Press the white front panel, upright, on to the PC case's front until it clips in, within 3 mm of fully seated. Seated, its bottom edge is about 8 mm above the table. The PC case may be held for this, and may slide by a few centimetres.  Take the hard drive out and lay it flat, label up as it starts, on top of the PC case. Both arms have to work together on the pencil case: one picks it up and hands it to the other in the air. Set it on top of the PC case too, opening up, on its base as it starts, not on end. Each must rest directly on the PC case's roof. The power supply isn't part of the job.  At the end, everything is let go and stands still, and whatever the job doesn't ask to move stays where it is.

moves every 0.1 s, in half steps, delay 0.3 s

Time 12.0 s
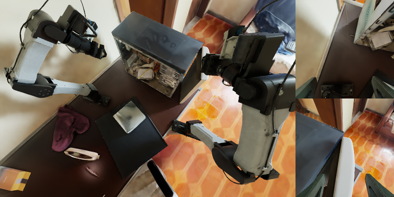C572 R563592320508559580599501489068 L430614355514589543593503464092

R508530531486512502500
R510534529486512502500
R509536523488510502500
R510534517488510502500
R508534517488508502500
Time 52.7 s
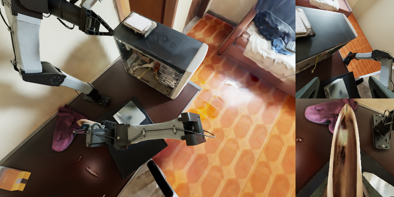C572 R435648258435573521528497596043 L464572337588546489521441422083

R549386517495494521490 L494496471523516495500
R560386526495494519490 L493496467526518496500
R545392516495496521490 L494496473522514497500
R546392514497494523490 L494498475522514497500
R553396515497494521490 L492496471523516495500
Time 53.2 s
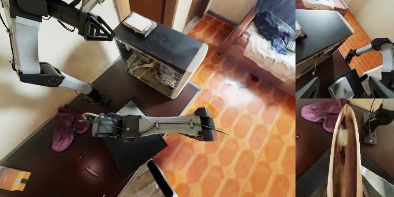C572 R446638267436574522530498595043 L465572333587546484511450414083

R564392523497494521490 L491496467525518494500
R549398515497496523490 L492496473521514495500
R548398511497494525490 L492498475521514495500
R556404512499494520490 L492500475523516495500
R568402521499494520490 L494500471525518494500
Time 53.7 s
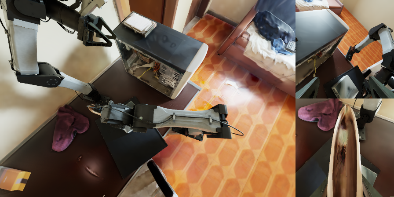C572 R456629275435573523532499595043 L465572328587546481502458409083

R552404511499494522490 L493498477521514495500
R552402509499494524490 L493498477521514495500
R556406508501494522490 L492500475523516495500
R565398517501496524490 L492500471525518494500
R549398507502494528490 L491498477521514495500
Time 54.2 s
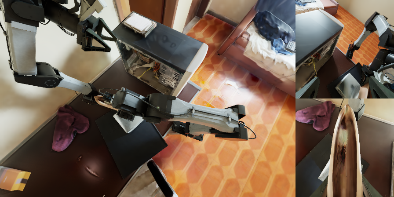C572 R466624281436573524534500594043 L465573325586546478494466406083

R551392505504494530490 L491498477521514495500
R555390506504492530490 L492500475523516495500
R566384513506494529490 L490500473525518494500
R549384503508494531490 L489500479521514495500
R546380497511492533490 L489500479521514493500
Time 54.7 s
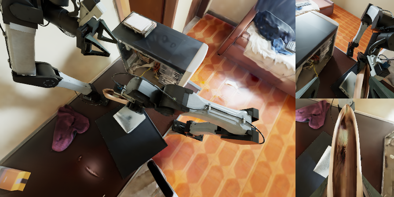C572 R478619288438574525538501592043 L465573321584547474484476404083

R553380501511492533490 L488500475521516493500
R560378508511494533490 L488500471523518493500
R548384495513492533490 L491500477519514493500
R534384485513490535490 L491500481520512495500
R527392480513488533490 L492500485518510495500
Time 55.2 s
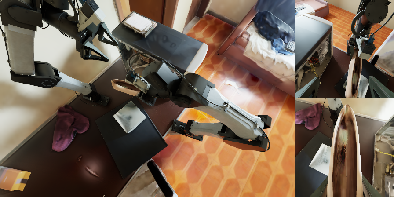C572 R489611296436572528543502590043 L465574316583548471474486404083

R526394482514490530490 L492500485516510496500
R525398478514490530490 L490498487516510496500
R523402477514490528490 L490498487514508496500
R521408475514490528490 L490498489512508496500
R516410473514490526490 L490498489510506497500
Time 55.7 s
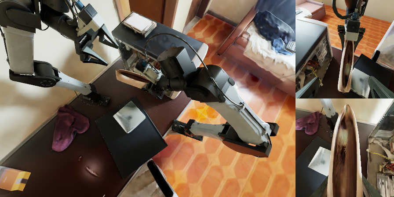C572 R495602300432567531544503590043 L465574314581549469468494406083

R516412471514490526490 L490498489510506497500
R516412471514490526490 L490498489510506497500
R516416473514490524490 L490498489510506497500
R514422470513490522490 L491498491510504497500
R510426468513490522490 L489498492508504497500
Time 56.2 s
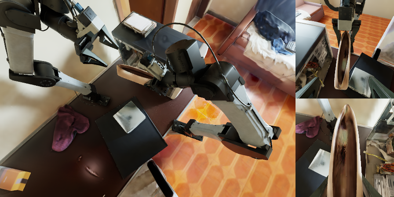C572 R497598301430564532544504590043 L465574313581549468465497406083

R506434469511490521490 L489496493506504497500
R508434469511490521490 L489496493506502497500
R508434469511492521490 L489496493506502497500
R506434469513492520490 L489496493506502497500
R506444473511492519490 L491496495
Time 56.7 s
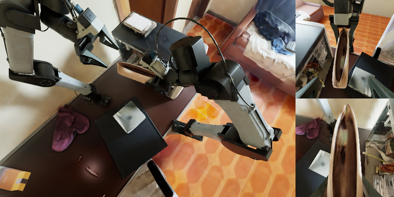C572 R497597301429563531544504590043 L465575312581549468464498407083

R505460479508494513490 L493498497
R499480490503496508490
R496498499
R494504503
R497506505
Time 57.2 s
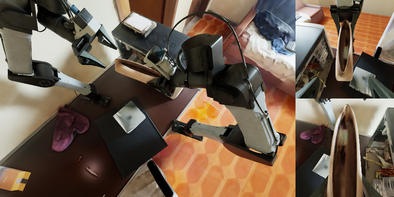C572 R499588297423554532540503591043 L464574312581549469463501407083

R497506505
R497506505
R499506504
R499506504
R499506504
R499506504
R500504502
R500504502
hold
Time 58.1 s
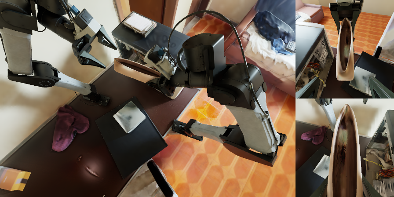C572 R498588298422554532540504592043 L463574312581549469463501407083

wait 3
L519512491501500504500
L538526482501502508500
L552538482501498510500
L557550490500494516500
L554550496499492518500
L539540505498490514500
L535534505500490512500
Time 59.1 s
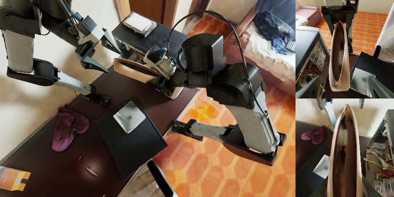C572 R498588298422555532540504592043 L468576306579551466458504409083

L533530501499492510500
L535530501499494510500
L533532503497494510500
L531532502497496510500
L528530500499496510500
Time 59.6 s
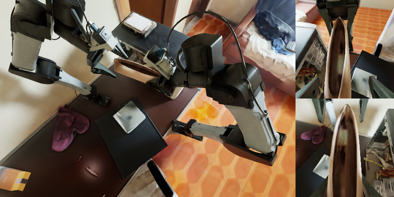C572 R498589298423555532540504592043 L473580305577555468460503409083

L528530500499496510500
L528528500499496508500
L525524503499496506500
L519522503497496507500
L517522506497496507500
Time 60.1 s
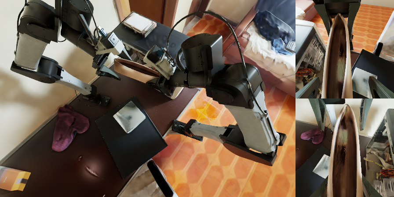C572 R498589298423555532540504592043 L476582304576557468460502409083

L517520506497496507500
L515520504499496506500
L515520506499496506500
L513518504499496506500
L508510503
L504504501
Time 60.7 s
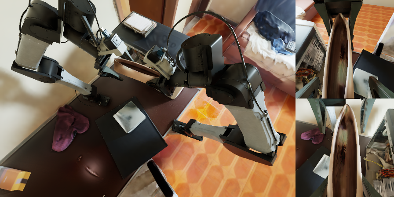C572 R498589298423555532540504592043 L478584304575558469461501408083

hold
hold
L498500498500502500460
L498500498500502500460
L498500498500502500460
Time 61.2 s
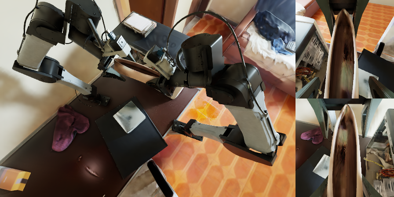C572 R498589298423555532540504592043 L479585305575559470462500408073

L498498498500502500460
L498498498498502500460
L500498498498502500460
L500498498498502500460
hold
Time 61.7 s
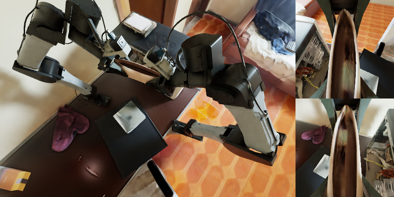C572 R498589298422555531540504592043 L479585305575559470462501407044

hold
hold
L499498496
L499498496
L499498496
L499498496
L499498494
L499498496
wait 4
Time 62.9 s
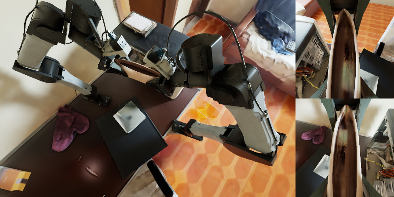C572 R498589298422555531540504592043 L479585305575559469462500408044

R500500500502500500537
R500500500502500500537
R500500500502500500529
R502504498 L497496508505494495490
R501504496 L497494510505494495490
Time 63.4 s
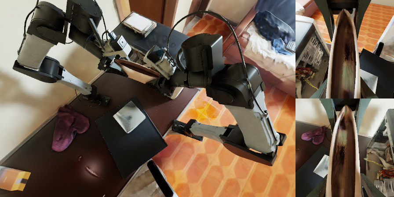C572 R498588298422554533541503591078 L479585303573559466460498409044

R502504498 L497496510506494497490
L497496508506494497490
R519490491 L497496508506494497490
R538478482501498504500 L497496505
R554458470503498508500
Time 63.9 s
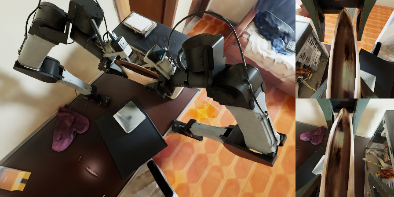C572 R498588298423554533541503591078 L479585304573559467460498408044

R565436458508496515500
R556434456508494517500 L504504499
R544444441508492517500 L504504499
R534456428506490513500 L504504497
R530464427504492512500 L504504499
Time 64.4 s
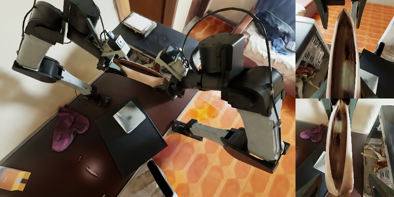C572 R510583293422552535543503590078 L478584305575559470462501408044

R517468451503496510500 L521496519498492498490
R506478473501498506500 L540488541497482496490
R501490492 L557484559497474494490
R498496502 L565480574499468494490
R498496502 L562472578499466492490
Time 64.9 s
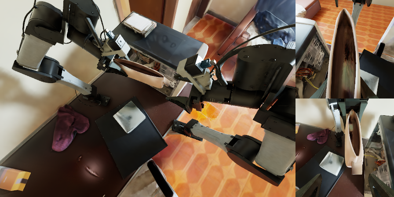C572 R516578283418546534539501592078 L480584305576558470463501407044

R498496500 L540474557499476492490
R498496500 L541478559499474492490
R498496500 L546480564499474492490
L558480579499468492490
L543490563499474496490
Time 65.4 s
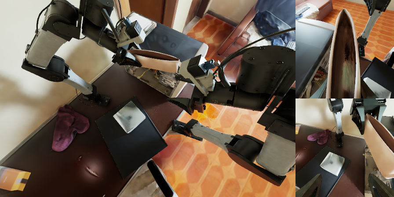C572 R516578283419547535540502592078 L492583315581555482478501402044

L543494563499474496490
L546492568499474494490
L556490581499470494490
L540496565499476496490
L542500565499474496490
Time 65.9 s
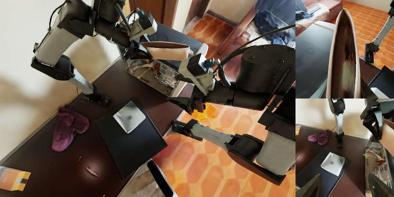C572 R516577283419547535541503591078 L502582325585553494492502400044

L544496570499472496490
L549498578499470496490
L540502569499476496490
L526512557500480498490
L517512546500484498490
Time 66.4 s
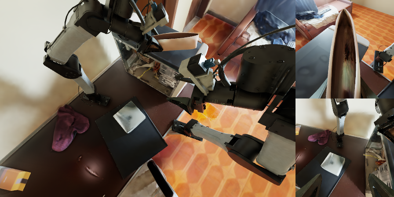C572 R516577283419547535541503591078 L513584335585552505505501400044

L512518539500486500490
L509534537499486506490
L507534533497488507490
L505528532499490506490
L502528528499492506490
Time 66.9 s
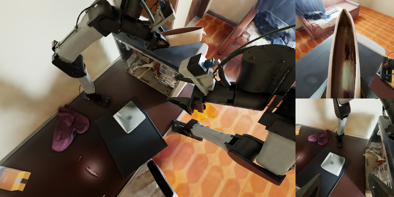C572 R516577283419547535541503591078 L518587341585551511512501401044

L502530526499492506490
L499530524499492506490
L497526523499492504490
L495516523500492502490
L491504520500494502490
